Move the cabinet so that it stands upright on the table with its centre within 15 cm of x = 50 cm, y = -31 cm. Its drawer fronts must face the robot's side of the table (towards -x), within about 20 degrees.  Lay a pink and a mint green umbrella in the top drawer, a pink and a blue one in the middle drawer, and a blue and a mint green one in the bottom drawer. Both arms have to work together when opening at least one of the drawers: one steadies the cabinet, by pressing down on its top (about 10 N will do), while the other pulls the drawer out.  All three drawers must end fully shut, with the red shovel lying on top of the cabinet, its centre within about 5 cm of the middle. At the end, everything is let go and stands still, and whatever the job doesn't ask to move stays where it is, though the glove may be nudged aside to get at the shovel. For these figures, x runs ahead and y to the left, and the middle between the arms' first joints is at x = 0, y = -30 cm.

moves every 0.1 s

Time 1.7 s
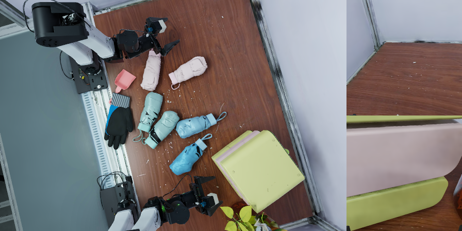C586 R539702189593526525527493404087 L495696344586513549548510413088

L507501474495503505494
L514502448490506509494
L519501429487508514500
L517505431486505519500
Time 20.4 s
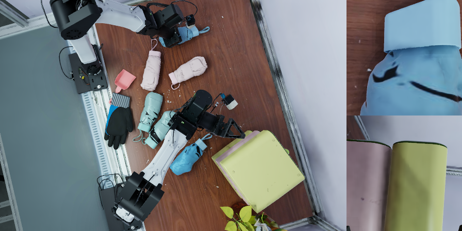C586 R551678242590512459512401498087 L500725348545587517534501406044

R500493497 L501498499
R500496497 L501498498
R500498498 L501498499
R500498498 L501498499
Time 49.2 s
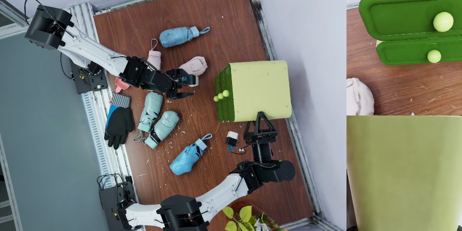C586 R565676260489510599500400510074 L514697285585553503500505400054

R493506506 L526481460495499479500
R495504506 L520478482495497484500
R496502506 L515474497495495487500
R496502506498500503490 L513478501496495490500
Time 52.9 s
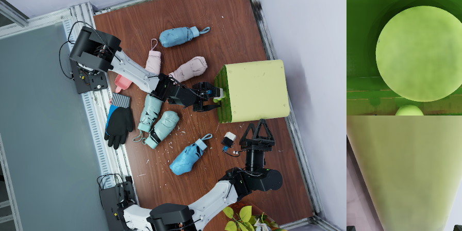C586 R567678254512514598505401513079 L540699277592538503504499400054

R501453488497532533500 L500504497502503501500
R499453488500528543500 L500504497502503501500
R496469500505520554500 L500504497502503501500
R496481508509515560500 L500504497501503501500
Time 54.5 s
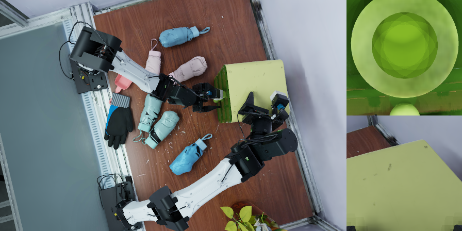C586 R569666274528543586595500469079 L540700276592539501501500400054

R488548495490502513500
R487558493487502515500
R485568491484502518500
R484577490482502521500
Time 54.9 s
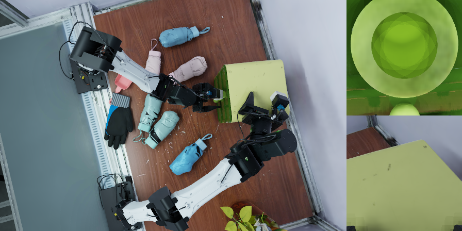C586 R569666274528542586595500469079 L540700276592539501501500400054

R482587488480502523500
R481597486478503526500
R481597486478503526500
R481596486478503526500
R481596486478503526500
R481596486478503526500
R481596486478503526500
R481596486478503526500
R481596486478503526500
R481596486478503526500
R479601484477503527500 L498498500501500500460
R478605483476503528500 L497495500501499500460
R478606483476503528500 L497495500500500500466
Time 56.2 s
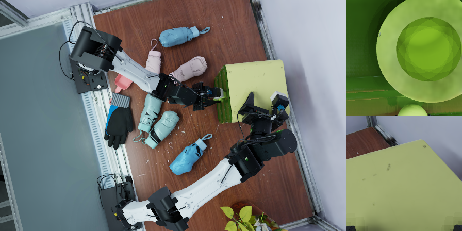C586 R569666274528542586595500468079 L540699277592538503503501400023

R478605483476503528500 L497495497500501500478
R478605483476503528500 L495495497500501500478
R477605483476503528500 L493495497500500500478
R477605483476503528500 L479495495
R478605483476503528500 L466496494
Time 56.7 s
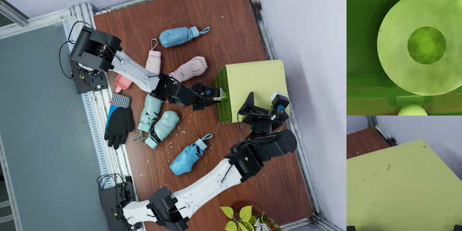C586 R569666274528542586595500468079 L538699277592539503503501400023

R478605483476503528500 L447496492
R478606483476503528500 L438495491
R478605483476503528500 L435495490
R478605483476503528500 L435495491
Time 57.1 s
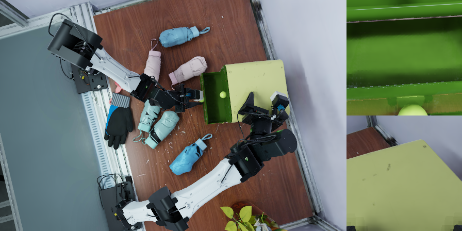C586 R569666274528542586595500468079 L520699275592539503503501400023

R478605483476503528500 L436495491
R477606483476503528500 L436494490
R478605483476503528500 L446494492
R478605483476503528500 L456494494
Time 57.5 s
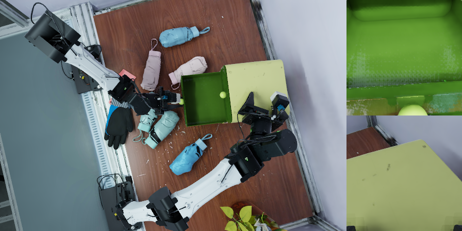C586 R569666273528543586595500468079 L502699273592540504503501400023

R478605483476503528500 L474493497
R477605484476503528500 L485493498
R478605484476503528500 L492493498
R478606483476503528500 L494494499
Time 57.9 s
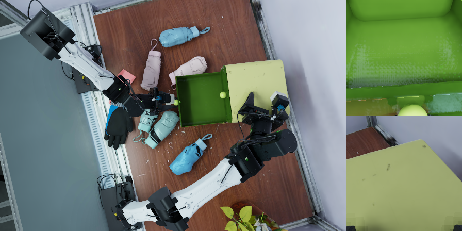C586 R569666273528543586595500468079 L499699272592540504504501400023

R478605484476503528500 L494493499
R478605484476503528500 L494493499
R478605483476503528500 L494493498
R478605484476503528500 L494493499
R478605484476503528500 L494493499
R477605484476503528500 L494493498
R477605484476503528500 L494493499
R478605483476503528500 L494493499
R478605483476503528500 L494493498
R478605484476503528500 L494493498
R478605484476503528500 L494493499
R478605484476503528500 L494493499
R478605484476503528500 L494493498
R478605484476503528500 L494493499
R478605483476503528500 L494493499
R478605484476503528500 L494493499
R478605484476503528500 L494493499
R478605484476503528500 L494493499
R478605484476503528500 L495493499
R478605483476503528500 L497494499
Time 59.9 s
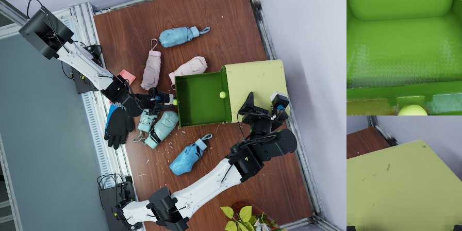C586 R569666274528543586595501469079 L498699273592540504503501400023

R478605483476503528500 L497494498
R478605483476503528500 L498494498
R478605483476503528500 L498494498
R482576488480502521500 L492492498499501498540
R486547492485501514500 L485489498499501498540
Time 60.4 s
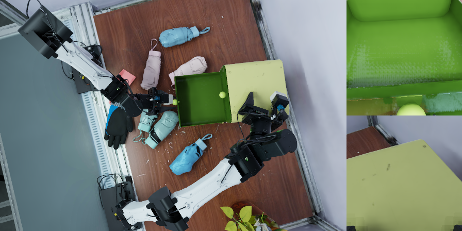C586 R569666273528543586595500469079 L496697271592538502502500400046

R486519493489500508500 L474483509501501501540
R487491495494499502500 L468488528506499506527
R469479496493497503500 L472494555513501518522
R453466497492495503500 L479498572519505527509
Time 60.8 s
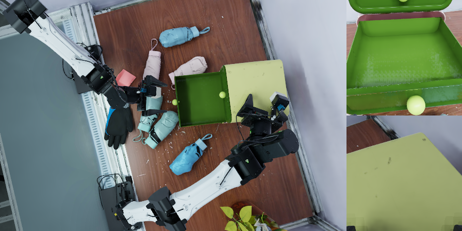C586 R567664271528549582594501467079 L489685279593537499499499400087

R429471508487492502500 L493504581520513534500
R410474519484488501500 L499505572518522538500
R397487528482486500500 L502510563513532538500
R397501527480487500500 L503511555506539537500
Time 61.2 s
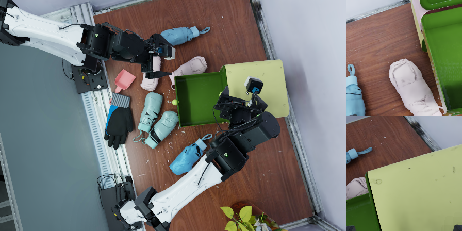C586 R543656279519559579598497478079 L494677311580560504493515401087

R404518519480491502500 L504510552500543530500
R410529513480494504500 L505505549494545523500
R414536510481496505500 L506500547487546512500
R416535510482498505500 L507495548482546504500
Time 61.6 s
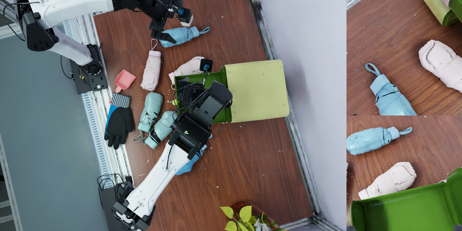C586 R514664287510572568599497489079 L501675337563576482460511409087

R417535509484499503500 L499499522483535501500
R418534509485501500500 L492501496485525500500
R423539509487504499500 L486502474487516501500
R429542512490506498500 L491498478489509500500
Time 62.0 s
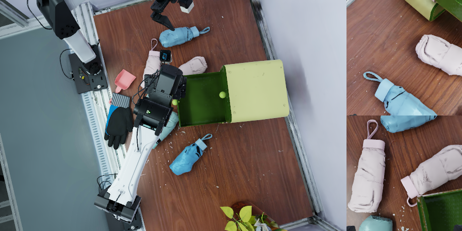C586 R486677292506583556600497493079 L502676343557574463441505419087

R440552512491509501500 L495499487491505501500
R449559513492512504500 L496499490492502501500
R470544510495511504500 L496500492492501502500
R487533506496508503500 L497500492492501502500
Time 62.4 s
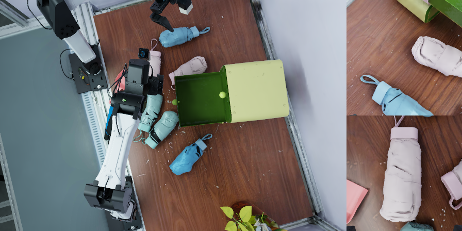C586 R470690296507586550599500488079 L501675342556573461439505421087

R496520500497505501500 L497500492492501502500
R499511499498503500500 L497500493492501502500
R498511497497502500500 L497500493492501502500
R497512496497501500500 L497500493492500502500
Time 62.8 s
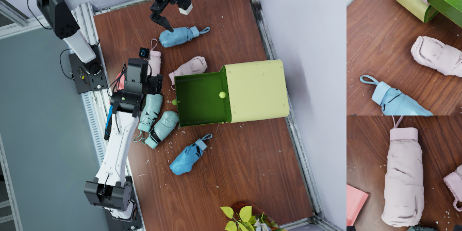C586 R470691297508586551599500485079 L501675342556573461439505421087

R497512496496501500500 L497499493492500502500
R496512495496500500500 L497500493492500502500
R496512495496500500500 L497500493492500502500
R496513495496500500500 L497499493492500502500
R496513495496500500500 L497500493492500502500
R496512495496500500500 L497500493492500502500
R496513495496500500500 L497500493492500502500
R496513495496500500500 L497499493492500502500
R496513495496500500500 L497499493492500502500
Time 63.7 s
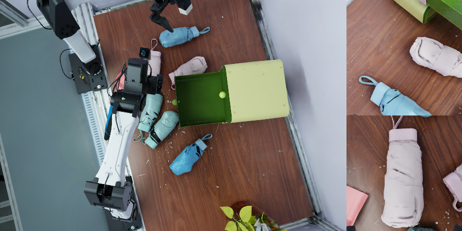C586 R470691297508586551599500484079 L501675341556573460438504421087

R496513495496500500500 L498500495493500502500
R496513495496500500500 L498500496494500502500
R496511495496500500500 L499500497494500502500
R497508497 L499501497494500501500
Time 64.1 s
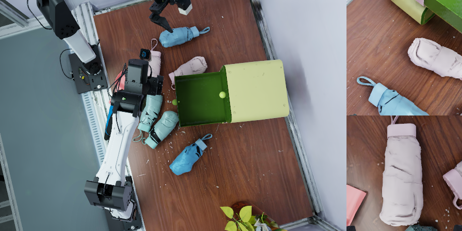C586 R470692296509586550599500484079 L501675341556572459438503422087

R498506498 L499501497494500501500
R498506498 L499502497494499502500
R498506498 L499502498495499502500
R498506498 L498503498495499502500
R498506498 L498503498495499502500
R498506498 L498503498495499502500
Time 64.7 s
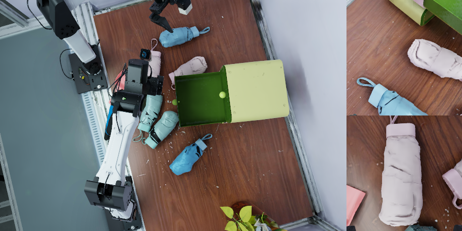C586 R470693296509587549599499483079 L501675341556572459438503422087

R498505498 L499503498495499502500
R498504498 L498503498495499502500
R498501498 L498503498495499502500
R498500499 L498503498495499502500
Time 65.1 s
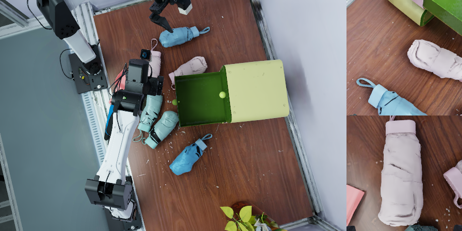C586 R470694296509587548599499483079 L501674340556572458438503422087

R498500499 L498503498495499502500
R498519510 L498503498495499502500
R499539521 L498503498496499502500
R499552529 L498504498496499502500
R499553534 L499504499497499503500
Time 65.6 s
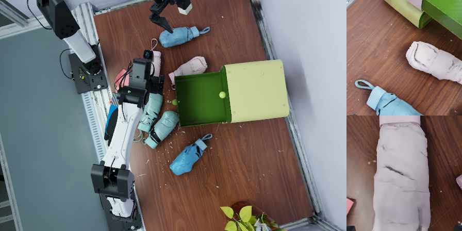C586 R471706299508589544599499483079 L501674340556571457438502422087

R500537534505499500500 L499504499497499503500
R501521535508500499500 L499504499497499503500
R502513536509500499500 L499504501497499502500
R502513535509500499500 L500504501498499502500
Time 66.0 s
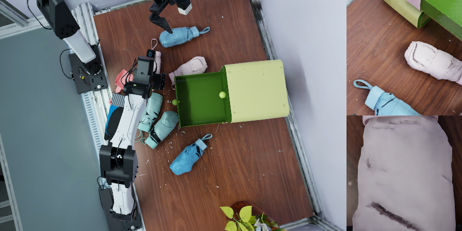C586 R471723306508590543598499483079 L501674340556571457438501422087

R501507526507499499500 L500504501
R499501517505499499500 L500504500
R497501508 L500504501
R497501506 L500504501
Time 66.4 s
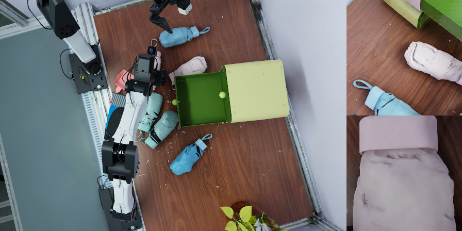C586 R472723310509588547598499482079 L501674339556571457438501422087

R496501505 L500504501
R496501505 L500504501
R497501505 L500504501
R496501505 L500504501
R496501505 L500503501
R497501505
R496501505
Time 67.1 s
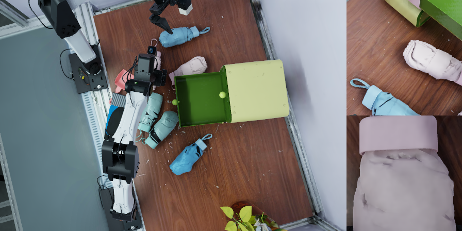C586 R472723311509588547598499482079 L500675339555571456438499422087

R497501505
R497501504
R496501504
R496501504
R496501504
R496501504
R496501504
R496501504
R497501503
R498501501
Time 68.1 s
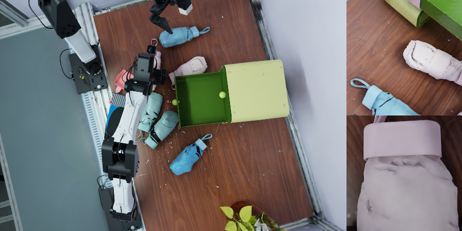C586 R472723311509587548598499483079 L501675340555571456438499422087

hold
hold
R499501500500500500460 L500500500500500500495
R499501500500500500460 L500500500500500500495
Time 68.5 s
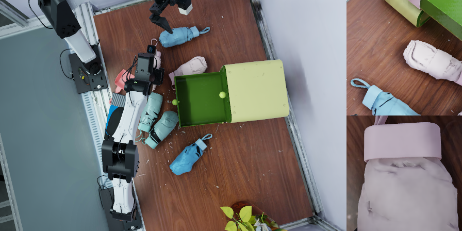C586 R472723312510587548598499483056 L501675340555571456438499421084

R499501499499500501460
R499501499499500501460
R499501499499500501460
R499501499499499501460
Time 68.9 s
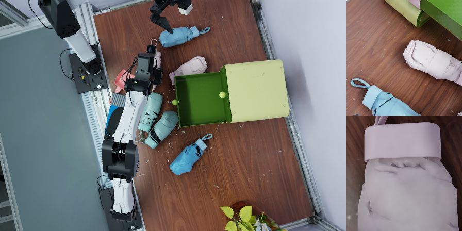C586 R472723312510587548598499483052 L501675340555571456438499421083

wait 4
R498491494
R498480490
R496462481
R495444473
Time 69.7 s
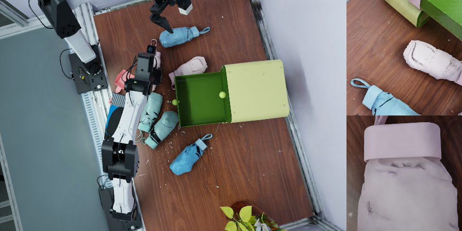C586 R471723310508588546599499483052 L501675340555571456438499421083

R499422466500497501490
R505403469504494501490
R515390472507489500490 L494509501501487506500
R524386472508485500490 L487519503502473513500
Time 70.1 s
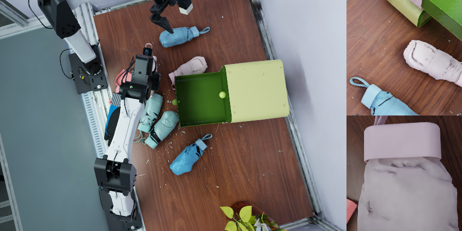C586 R471704301502591542599502490052 L500677340555572458443495418083

R540391471508485496490 L481528505504461517500
R546400465507485493490 L481526508507455516500
R553419459506487489490 L484525513509450513500
R558433456505488487490 L485527518510447511500
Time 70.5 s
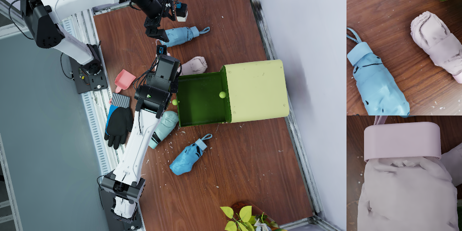C586 R488683293502589546600498500052 L491686337551583479479489403083

R564453457506489486490 L485528520510444508500
R570464461508489485490 L484527522511443505500
R570480464510489485490 L490515522510457501500
R567492469512488485490 L497503522509471498500
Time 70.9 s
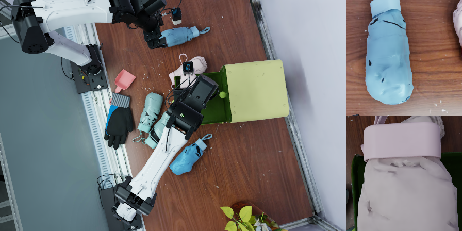C586 R512683279506589545599491505052 L485696338544589505523494403083

R543486484512490487490 L503495520508483496500
R521474500513491489490 L503495514508490496500
R505461510514492490490 L502495510507494497500
R496461513513493492490 L501496508507497497500
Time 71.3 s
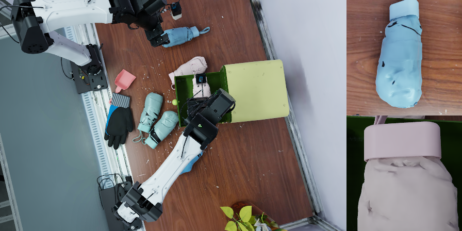C586 R521687275507588547599487510052 L486695341545589511532495405083

R497463508511496493490 L501496507506498498500
R498464505510497494490 L501496507506498498500
R499465504509498494490 L501496506506498498500
R498465503509498494490 L501497506506498498500
R499465503509498494490 L501497506506498498500
R499465503509498494490 L501496506506498498500
R499465503509498494490 L501497506506499498500
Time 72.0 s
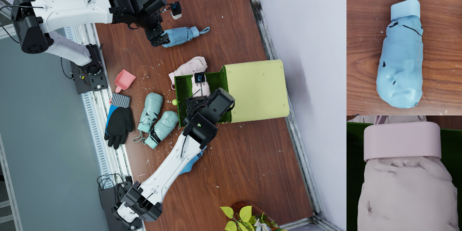C586 R521687276507587548598486511051 L486695341545589511533495406083

R499465503509498494490 L501496506506499498500
R499465503509498494490 L501496506506499498500
R499467503508499495490 L501497506506499498500
R499470502507499495490 L501497506506499498500
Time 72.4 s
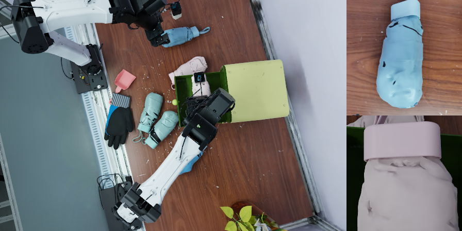C586 R521685276508586550598485512051 L486695341545589511533495406083

R499472502507499495490 L501496506506499498500
R499472502507499495490 L501496506506499498500
R499472502507499495490 L501496506506499498500
R499472502507499496490 L501497506506499498500
R498472501507499496490 L501497506506499498500
R499475501506499496490 L501497505505499498500
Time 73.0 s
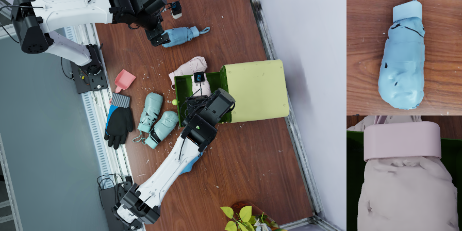C586 R521683276508585551598483512051 L486695341545588512533496406083

R499479501505500496490 L500497504505499498500
R499483501504500497490 L500497503505499498500
R499485501504500497490 L500498503504499498500
R500484501504500497490 L500498503504499499500
